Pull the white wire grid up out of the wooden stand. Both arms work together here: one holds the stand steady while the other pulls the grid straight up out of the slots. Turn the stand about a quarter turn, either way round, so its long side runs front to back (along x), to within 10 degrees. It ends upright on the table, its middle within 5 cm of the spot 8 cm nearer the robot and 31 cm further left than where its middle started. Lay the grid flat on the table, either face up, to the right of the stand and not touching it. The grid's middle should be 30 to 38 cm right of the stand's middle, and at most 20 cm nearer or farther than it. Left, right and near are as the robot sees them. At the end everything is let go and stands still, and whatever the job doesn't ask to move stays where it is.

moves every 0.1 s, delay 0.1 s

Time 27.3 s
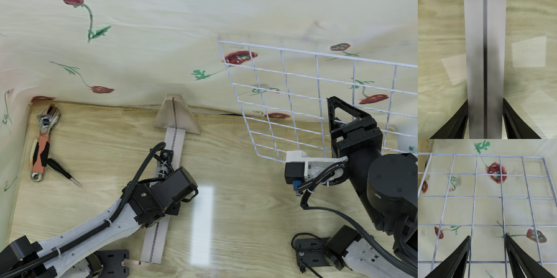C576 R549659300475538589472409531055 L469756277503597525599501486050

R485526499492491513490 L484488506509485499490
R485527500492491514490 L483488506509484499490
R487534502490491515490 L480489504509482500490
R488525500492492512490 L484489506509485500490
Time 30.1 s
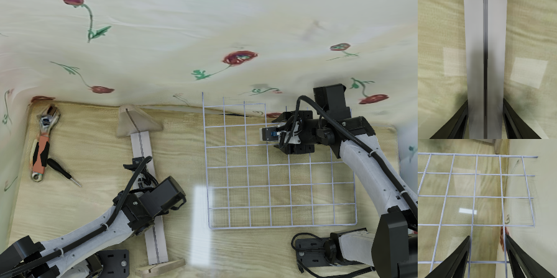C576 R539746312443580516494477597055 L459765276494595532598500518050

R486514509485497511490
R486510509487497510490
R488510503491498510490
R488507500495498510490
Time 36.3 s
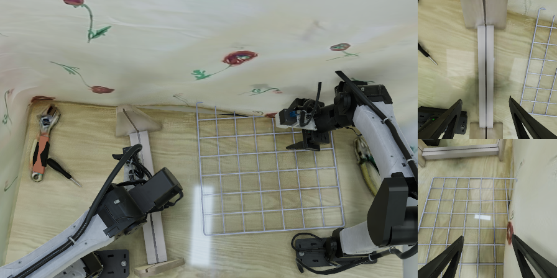C576 R545739312435576497493499600078 L459738276493594532598501517076

hold
hold
hold
hold
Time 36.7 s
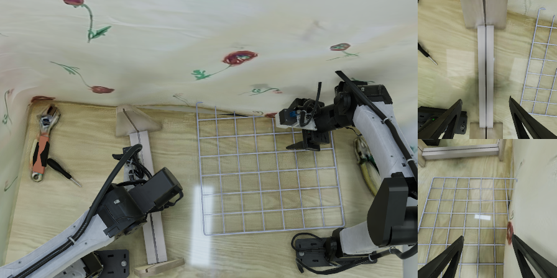C576 R545739312435576497493499600078 L459738276493594532598501517076

done
